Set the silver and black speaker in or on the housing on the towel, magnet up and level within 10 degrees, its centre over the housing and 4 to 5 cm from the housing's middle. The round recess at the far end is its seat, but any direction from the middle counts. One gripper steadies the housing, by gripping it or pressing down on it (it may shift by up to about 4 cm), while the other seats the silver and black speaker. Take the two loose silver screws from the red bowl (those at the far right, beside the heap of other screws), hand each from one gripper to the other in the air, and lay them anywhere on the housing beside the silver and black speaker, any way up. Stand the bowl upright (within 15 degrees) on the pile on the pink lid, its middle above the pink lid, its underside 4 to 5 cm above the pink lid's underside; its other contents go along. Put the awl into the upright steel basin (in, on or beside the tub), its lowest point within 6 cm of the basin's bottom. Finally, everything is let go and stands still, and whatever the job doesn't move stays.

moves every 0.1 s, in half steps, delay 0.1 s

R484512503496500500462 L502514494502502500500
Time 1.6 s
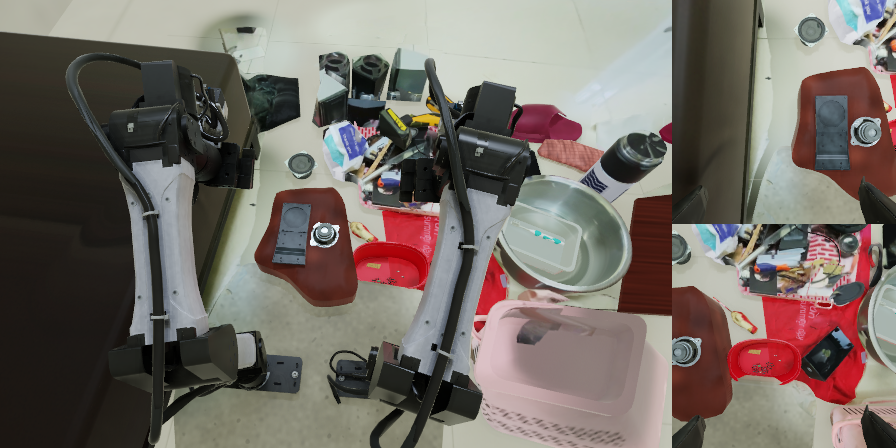C561 R544631342506587548600497492092 L453633351503588548600501492092

R467524507494500501462 L507528489504504498500
R435550515486502503482 L514556475510508497500
R412564521484506503500 L521568462516512495500
R395578525480510504500 L530586448521516494500
R393586527478516502500 L534598449521520494500
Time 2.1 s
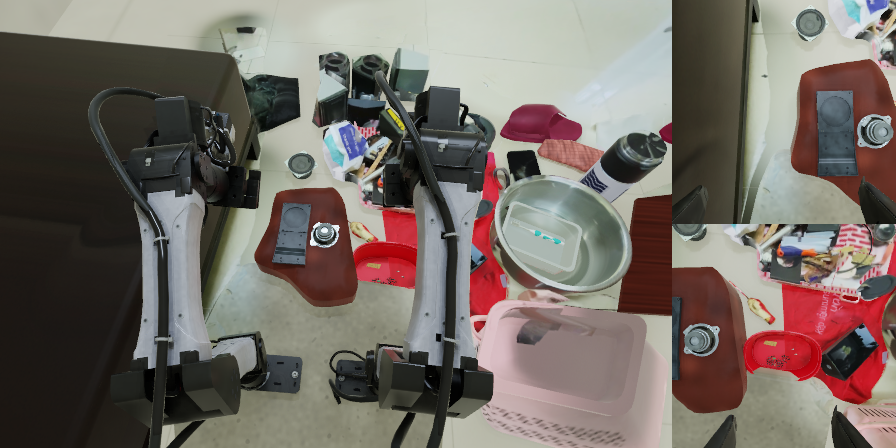C561 R530640344502592540600498500055 L454645349504585552599501490092

R393592529476518502500 L537608447521522492500
R391592529476520502500 L536612449519522492500
R397594527474520502500 L534606451519522492500
R402598524470518503500 L534600455519520492500
R424596518468516503500 L531582463517518493500
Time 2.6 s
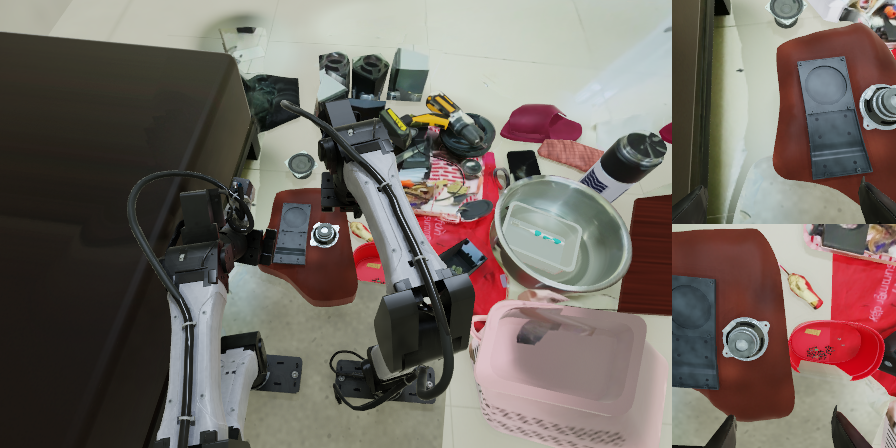C561 R506661349502598520600498500055 L459670338513578562598500479092

R439588515467514505500 L529566470515518493500
R455558514477512506500 L522544482512514495500
R461534515485508509500 L517530487510512495500
R469506515497506510500 L513512493508508497500
R477492514501504508500 L508502499506506497500
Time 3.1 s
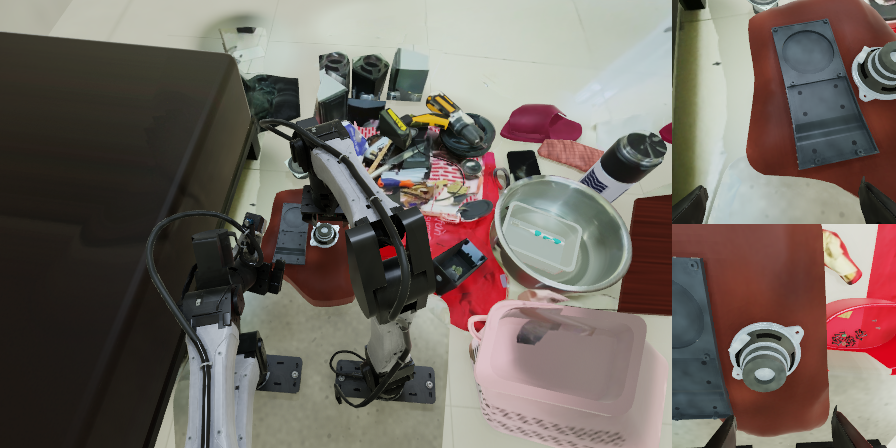C561 R498679350505600497600495495055 L463682333519573566596500473092

R481486512503504506500 L506494502506506497500
R483488513505504506500 L506496502504504496500
R483490511503504506500 L506496501504504498500
R483490509504502504500 L506496501504504498500
R487490509 L506498501
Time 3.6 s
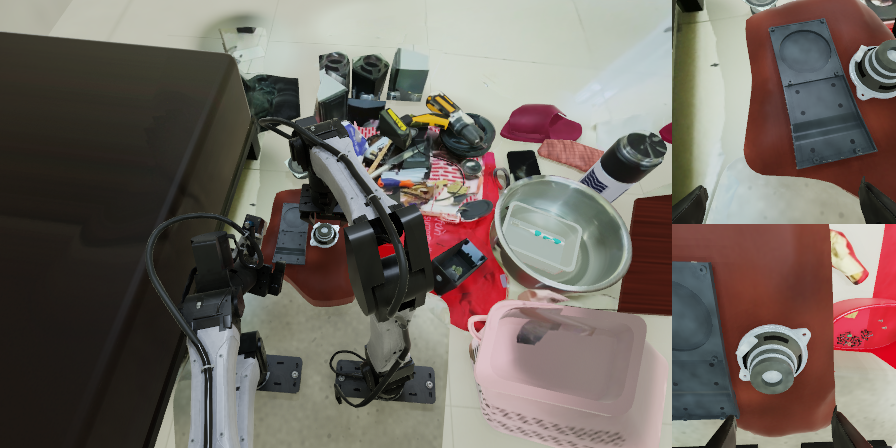C561 R497678351503600497600496494055 L463682332520572567596500472092

R492494505 L504498500
R498498504
hold
hold
hold
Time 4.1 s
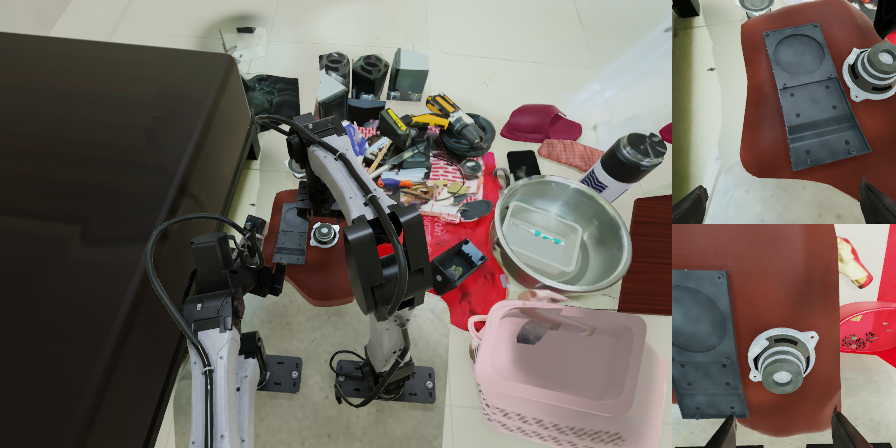C561 R495677352502600498600498494055 L464682332522571568595499470092

hold
R498516498 L500500500500500500460
R498532498 L500500500500500500460
R499550494 L500500500500500500460
R503564484494500498500 L500500500500500500460
R506560482492500497500 L500500500500500500472
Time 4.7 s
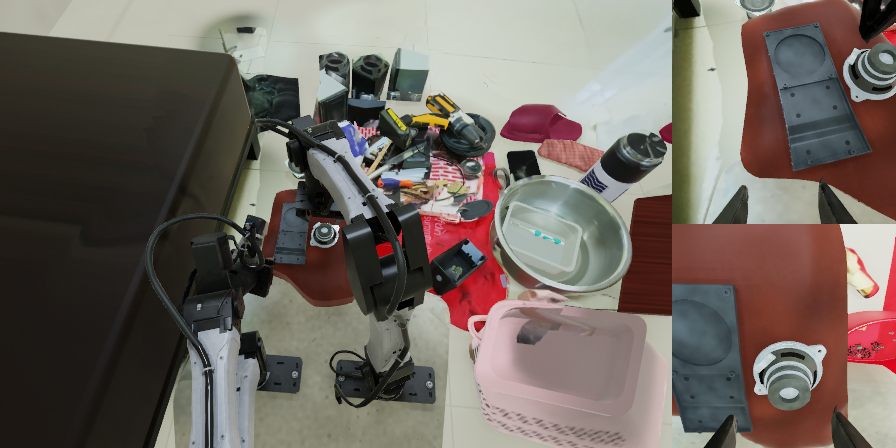C561 R494681354501600501600499494055 L464682333522570568595499470031

R506552482492500497500 L500500500500500500492
R505538484494500498500
R505526484
R505518486
R505516486
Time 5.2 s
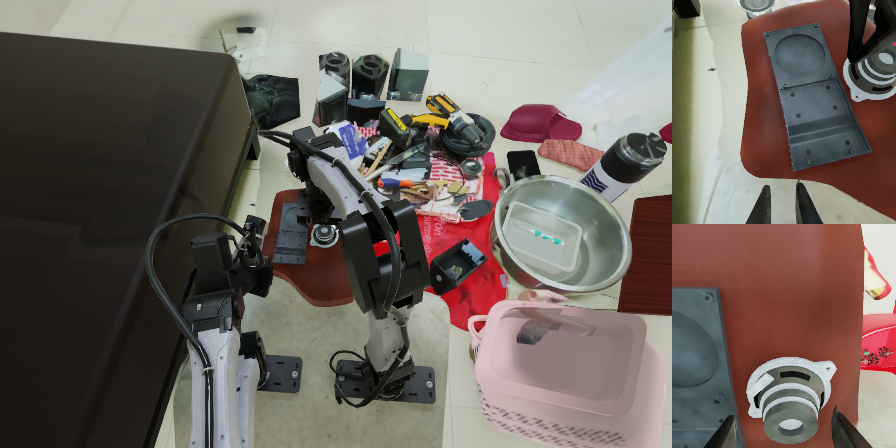C561 R494686353501600500600499494055 L464682333522570568595499470013

R505516486
R505512490
R502506494
hold
hold
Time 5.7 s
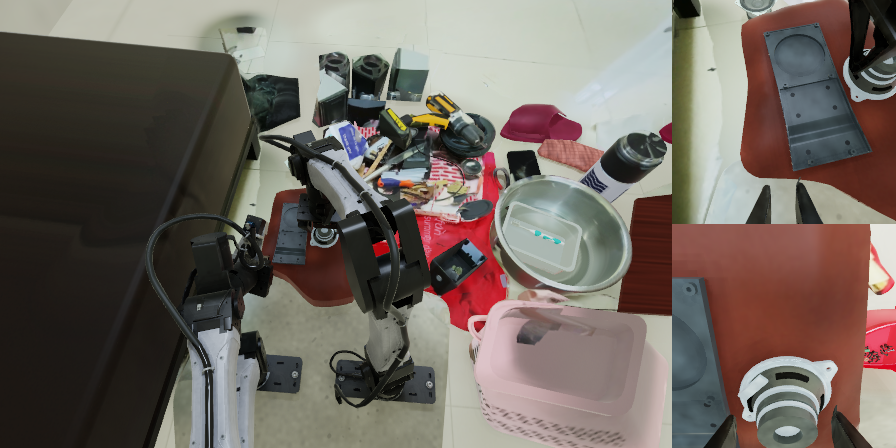C561 R495688352502600498600498494055 L464682333522570568595499470013

hold
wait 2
R500498500500500500495
R500498500500500500495
R500498502500500500490
R500498500500500500490
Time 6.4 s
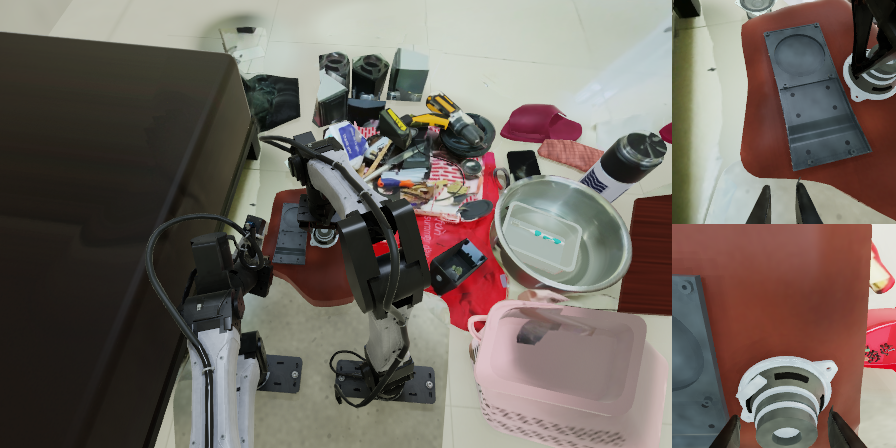C561 R495689351502600498600498494048 L464682333522570568595500470013

R500498502500500500490
R500498502500500500490
R500498502500500500490
R500498502502500500490
R500498502502500500495
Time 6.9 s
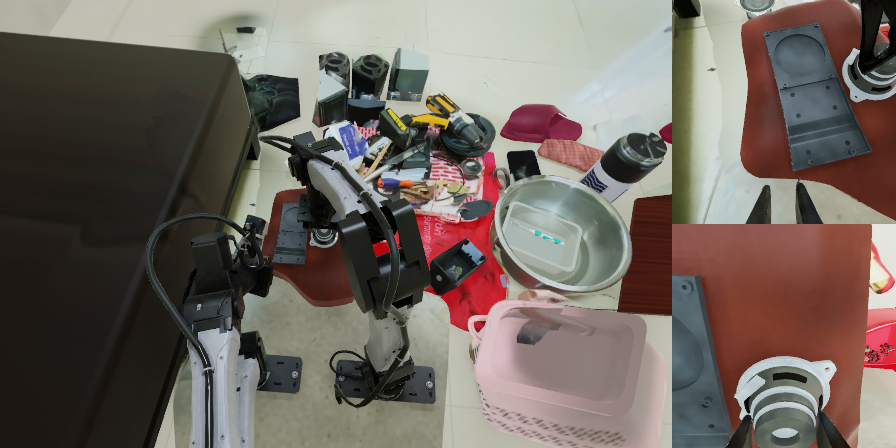C561 R495689351502600498600498494036 L464682333522570568595500470013

R500498502500500500495
R497468508506500502495
R495438516514500505505
R488430521514500505500
R482430525514500505500
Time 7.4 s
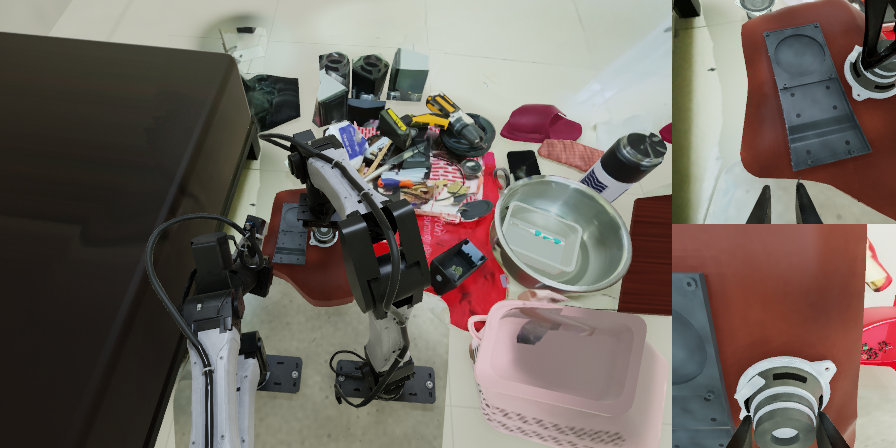C561 R495686352502600498600498494036 L464682333522570568595500470013

R459454535510500505500 L515504509496504502500
R436482547506502502500 L531508517494510501500
R426512550498502500500 L550518524486514503500
R426530546492504497500 L556524531484514505500
R445518537496504498500 L542524528485506507500
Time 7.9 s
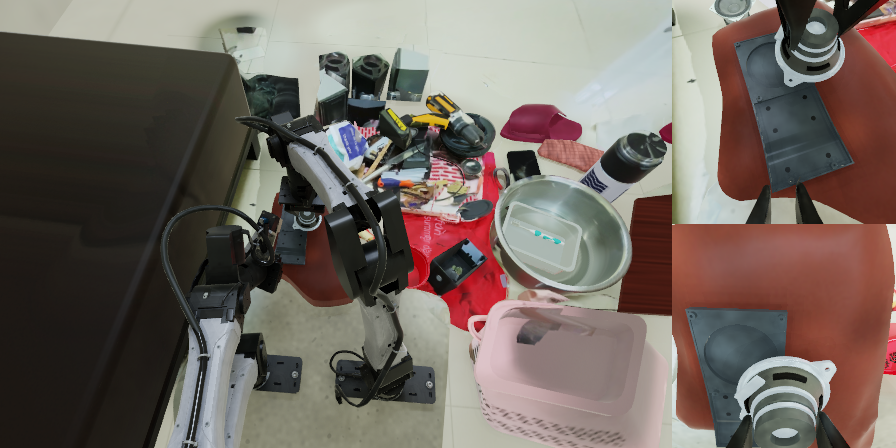C561 R484683359501600500600499495036 L471684335528572563591499459013

R457502534 L522520524492498505500
R476490522504504502500 L506518521498494504500
R489488517 L499524514498492504500
R495492510 L498536504496494504500
R497494508 L498538500494494503500
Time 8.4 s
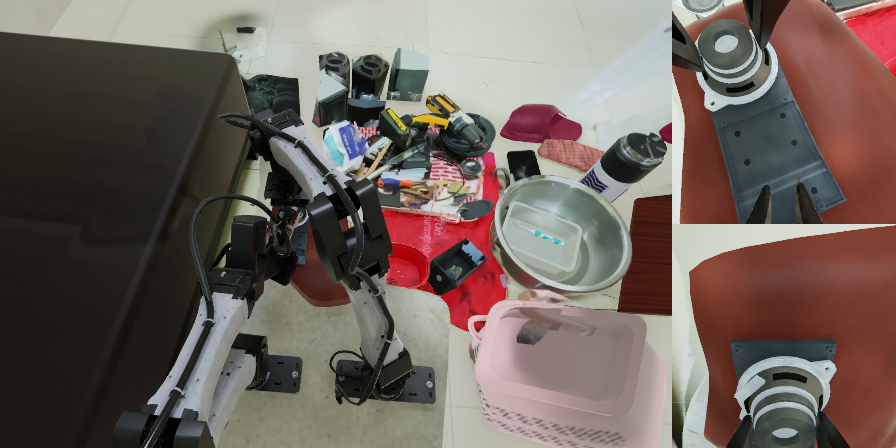C561 R478685363502600499600498494036 L476689340530575559590500455013

R497494508 L496528498494494501500
R497494508 L496516498496494502500
R498496506 L496514496494494501500
R500498504 L496514496494494501500
L496514496494496501500
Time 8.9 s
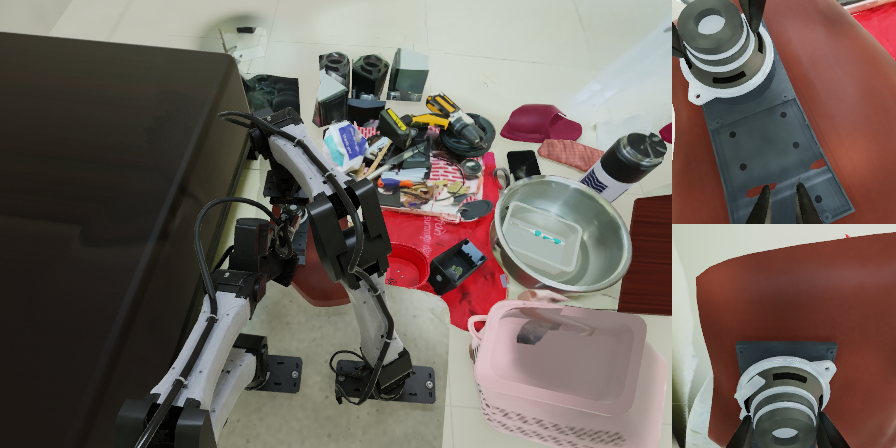C561 R477684364502600499600498493036 L476692340530575559590500456013

L496514496494496503500
L496510496496496504500
L496508496496496502500
L496508496
L498508496
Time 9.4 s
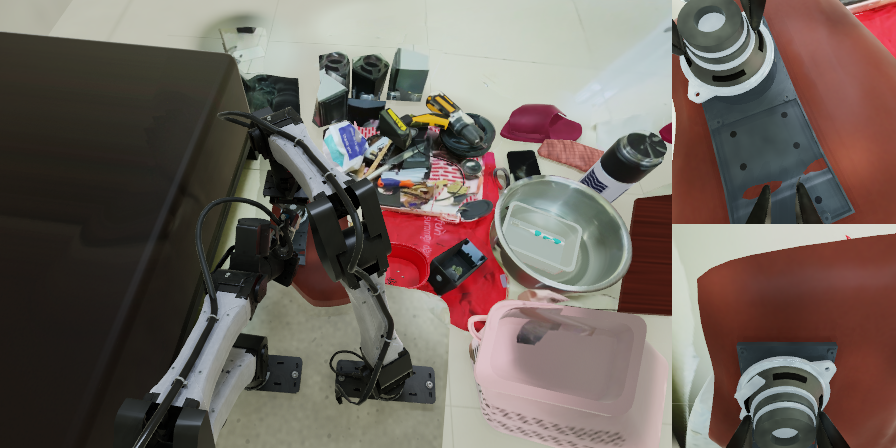C561 R477684364502600499600498493036 L476692340529575559590500457013

L498508496
L498506496
L498506496
L498506496
L498506496
L498506496
L498504496
L498504496
L498504498
R500512496
R501522494
R505530490
R507534489
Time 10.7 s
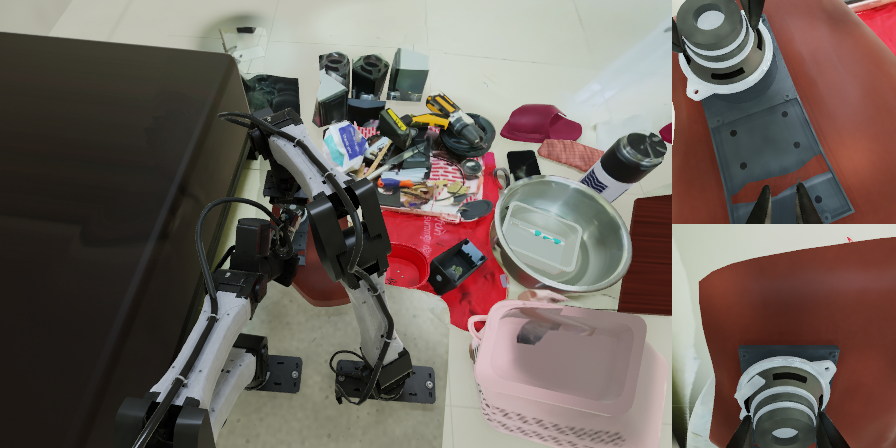C561 R477685364501600500600499493036 L476692340528575559590499457013

R507524489
R505516488
R505514488
R505512488
R507512489
R507512489
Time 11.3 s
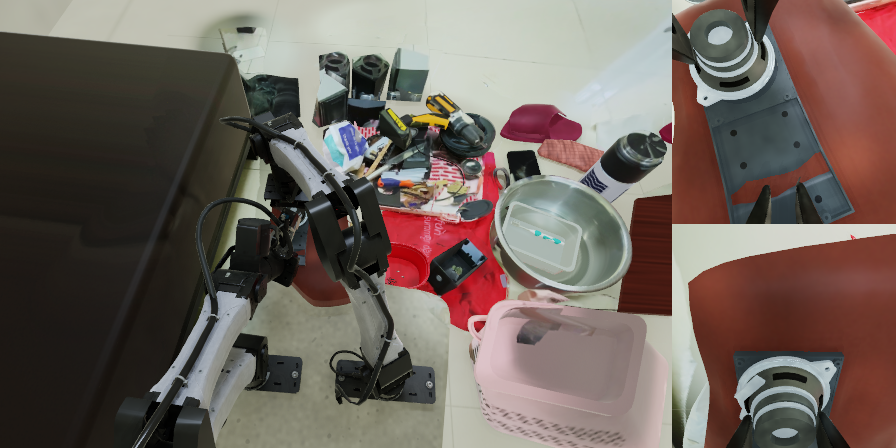C561 R477688364501600500600499493036 L476692340528576559590499457013

R507510489
R505510490
R505508490
R505508492
R505506492
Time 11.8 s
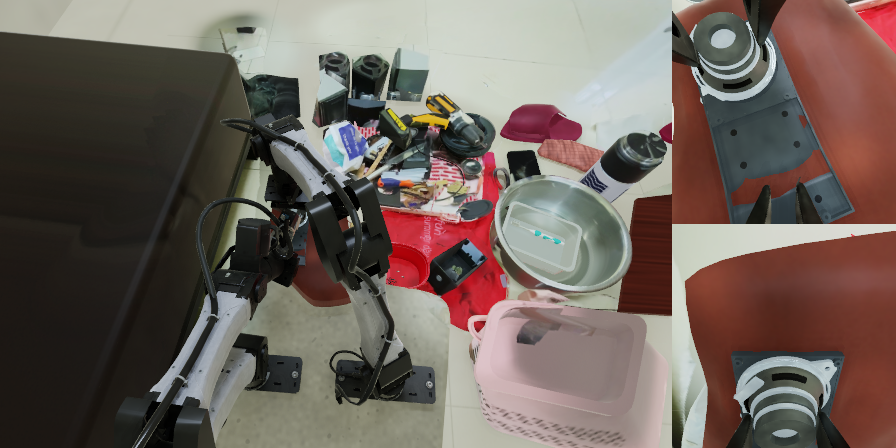C561 R477688364501600500600499493036 L476692340528576559590499457013

R505506492
R505506492496500498514
R505506492496500498513
R502504496498500498507
hold
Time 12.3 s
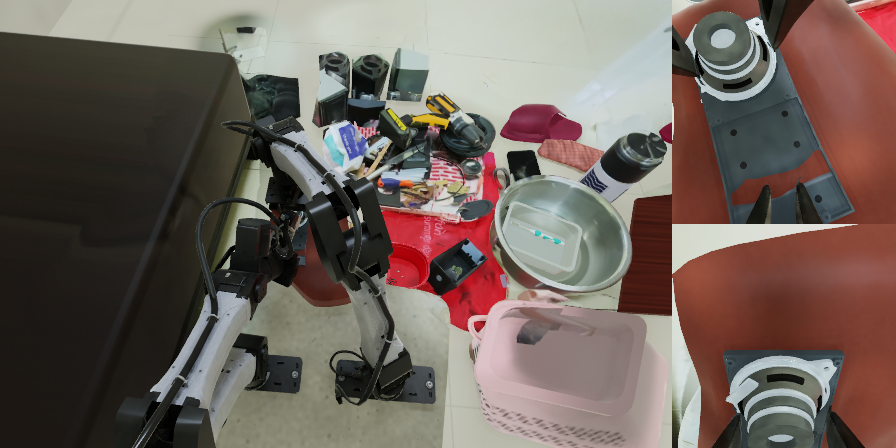C561 R478689363502600499600498493048 L476692340528576559590499457013

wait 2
R495472508504500502500
R493444513508500505500
R497428516510498505500
R501426516512494505500
R532452501506476502500 L498474504506500501500
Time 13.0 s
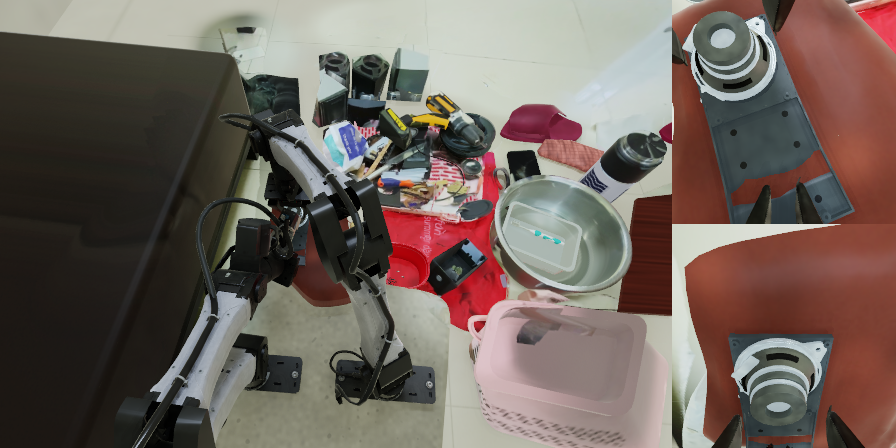C561 R478684362502600498600497493048 L476692340528576559590499457013

R559470491504458502500 L495446510512498499500
R607488471500434500500 L497434510510500497500
R638500458496414498500 L501428516509502493500
R648502456498398498500 L510432525503506484500
R648502458500390498500 L523434532502510476500
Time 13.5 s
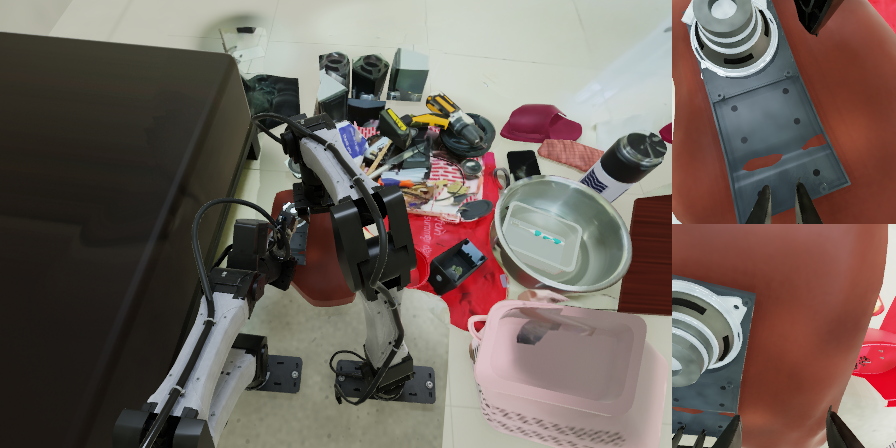C561 R496684355504600492598498521048 L474691336526580554591497460013

R652500459502384496500 L541440538493518461500
R654500459500380496500 L553446539486522451500
R654502459499378494500 L560436547487524441500
R654504459499376494500 L566432548488526433500
R640510462499384492500 L566428550490526431500
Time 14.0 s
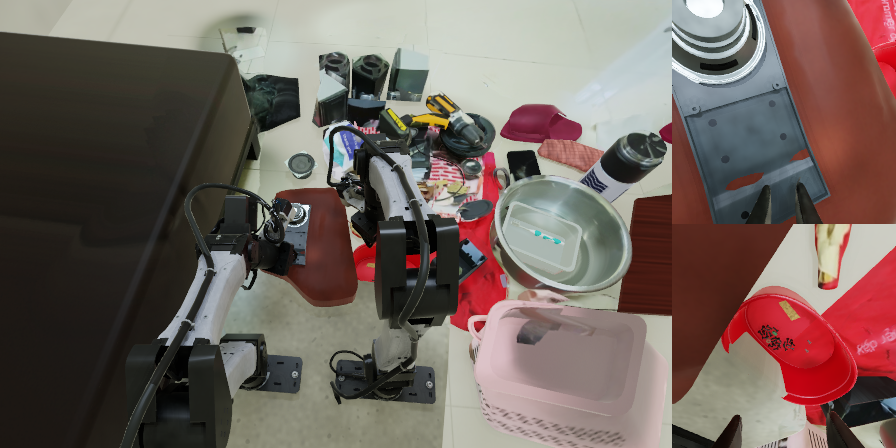C561 R527687345507599492568501573048 L479691338546582533587467462013

R628514463497390492500 L564424554492524429500
R591532472497410494500 L558422555498522434500
R562548479497426494500 L551420557503518438500
R525566488496450496500 L541422556511516447500
R502576494498468496500 L534428553512512453500
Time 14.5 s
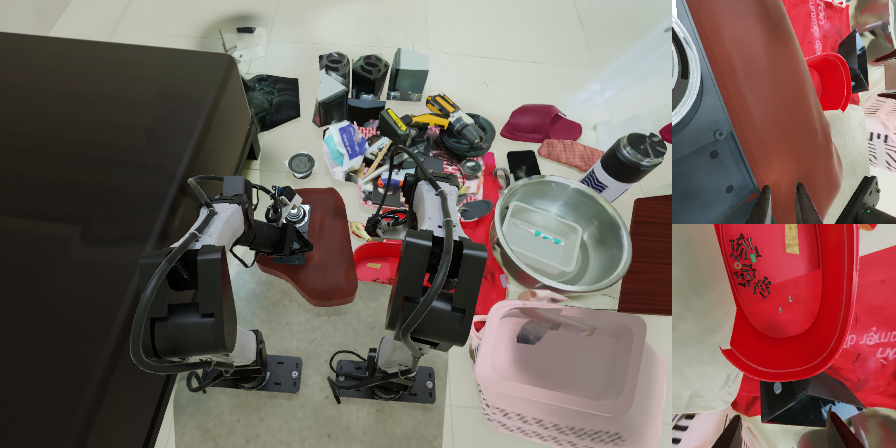C561 R547696339511599497523500597048 L488689342574566510565431469013

R494568496496482498500 L526434550517510463500
R495556492494490498500 L520438548521506470500
R496528498496492498500 L512442543524504476500
R498512500498492498500 L509446541524504482500
R502504500498494498500 L507450539525502486500
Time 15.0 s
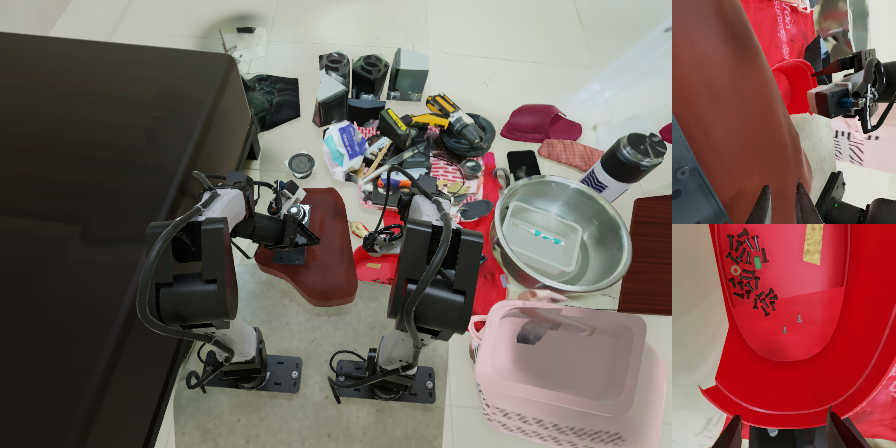C561 R547707338512599497516501599048 L492686343584555504553420472013

R502504500500494496500 L505454541525502488500
R502504500500494496500 L503454538525502488500
R502504500498494498500 L503454538525502488500
R500500502 L503462530521500490500
L503476516513500493500
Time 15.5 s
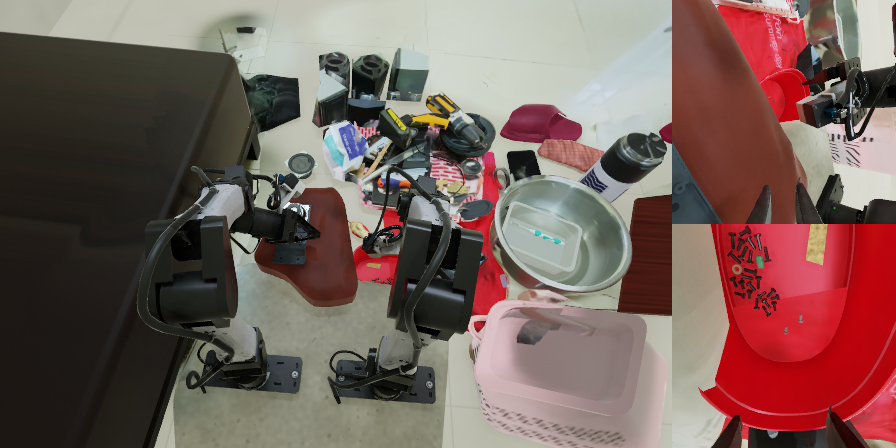C561 R547707338512599497514501599048 L492682346585552506550420466013

L501484510508500495500
L499488508506500499500
L500492504
hold
R502498504
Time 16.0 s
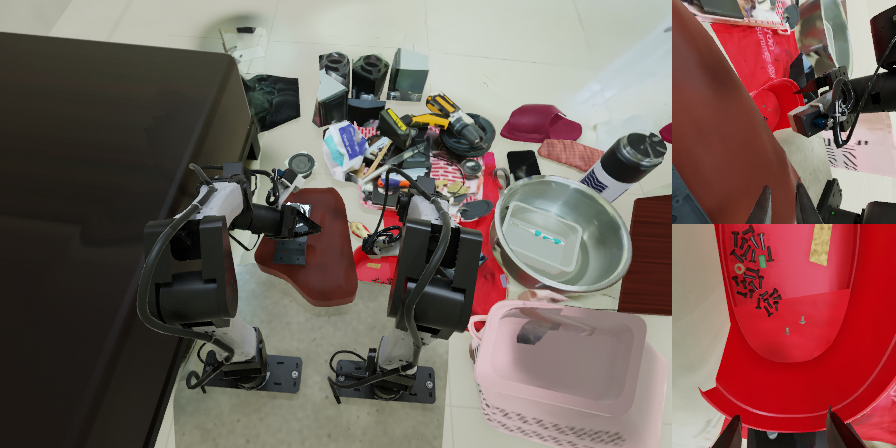C561 R547707338513599496513502599048 L492680348587549508548420464013

R502498504
R502498504
R502496504
R502496504
R502496504
R502498504
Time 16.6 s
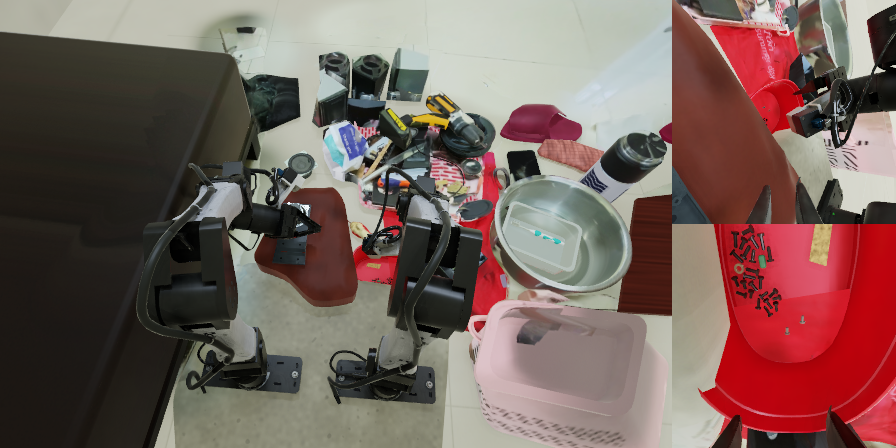C561 R547707338513599496513502599048 L492679348587549509548421463013

hold
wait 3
R500522502501504494466
R498544502499506488466
R494578496497508488484
R492600477491510489500
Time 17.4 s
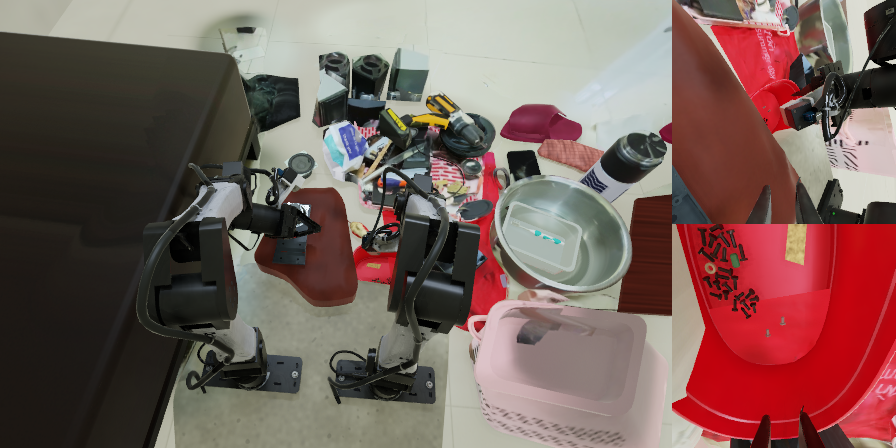C561 R547710342516599501513497599015 L492679348587549509548421463013

R495590465489510493500
R495568465490508497500
R494546471494506498500
R494538475494506499500
R492528473492504499500
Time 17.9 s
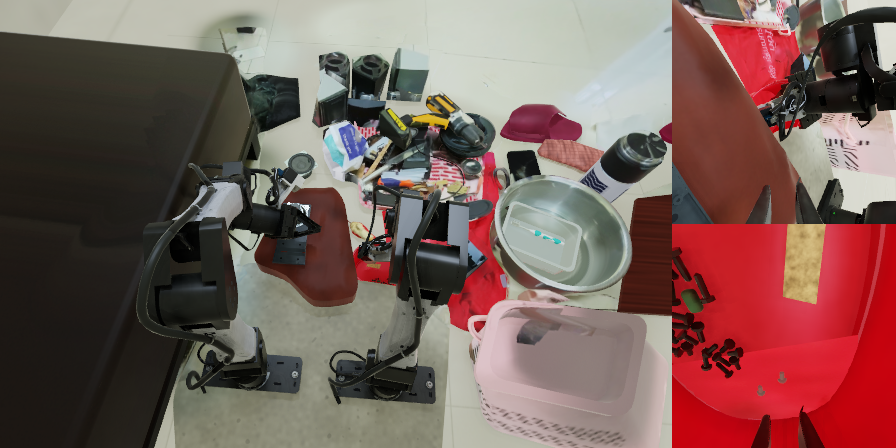C561 R547724342520598499515498599015 L492680348587549509548421463013

R494518473494504499500
R494512475496504500500
R494512475496504500500
R496510478496504500500
R496510478
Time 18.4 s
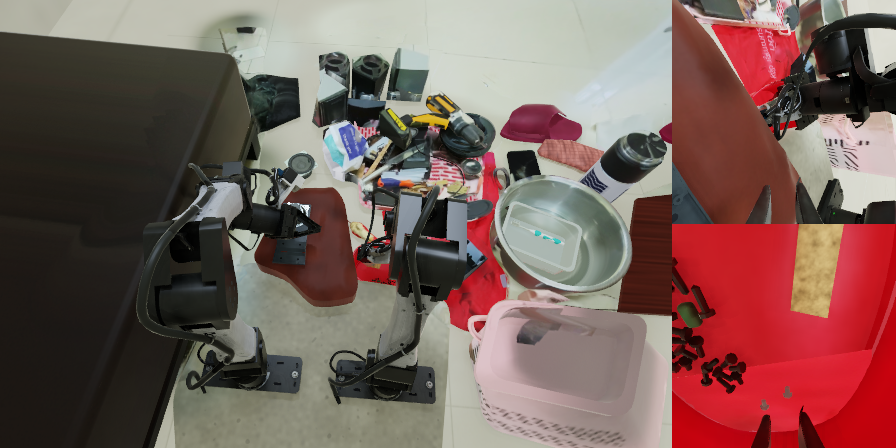C561 R547726341520598498516499599015 L492680348587549509548421463013

R496508482
R497504490
hold
hold
hold
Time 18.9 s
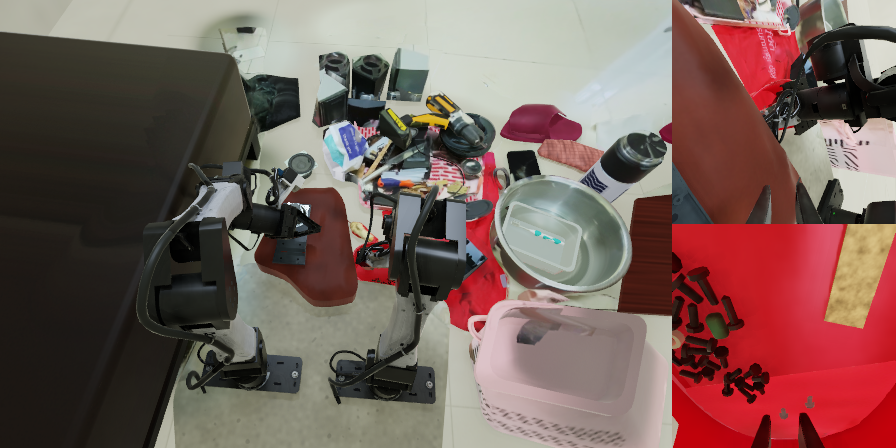C561 R546727338520598496517501598015 L492680348587549509548421463013

R500500500500500500495
R500500500500500500495
R500500500500500500495
R500500500500500500495
R500500500500500500495
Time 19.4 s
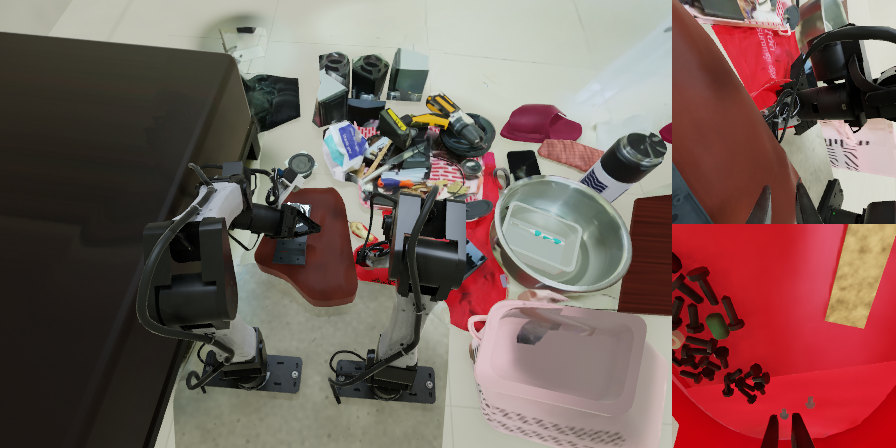C561 R546727338520598496517501598005 L492680348587549509548421463013

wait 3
R503474516506500499509
R505448533512500497500
R505416533512500497500
R505394533512500497500
R500374528514498505500
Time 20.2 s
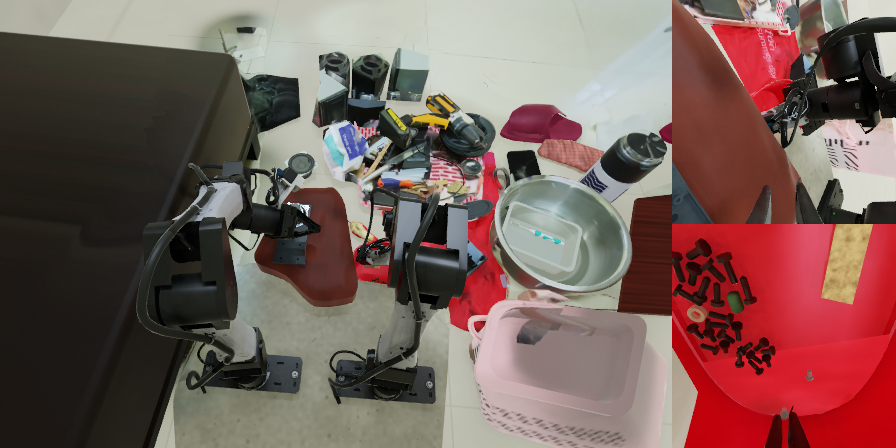C561 R546721338520598495517501598003 L492680348587549509548421463013

R494364520515496511500
R478372522523490534500
R462388525531484555500
R437402531540478576500
R411402537547474588500
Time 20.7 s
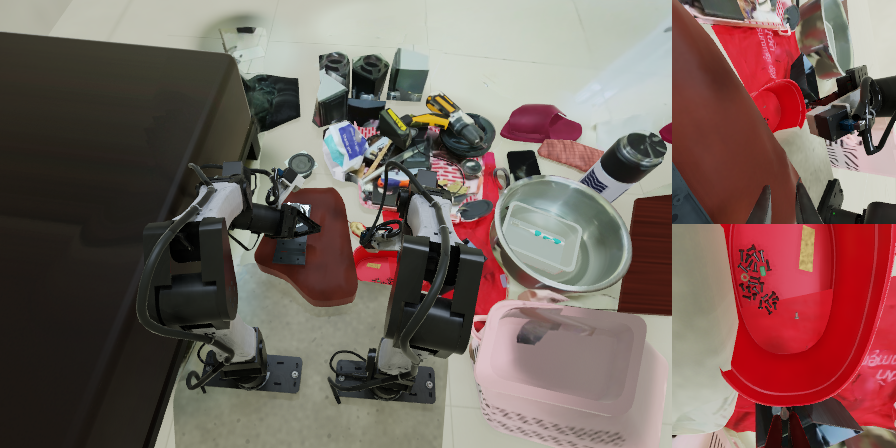C561 R544698337505600502516497599003 L492680348587549509548421463013

R376414548553472591500
R351422554555472591500
R331442548549474588500
R320460535543474586500
R334468520530480577500
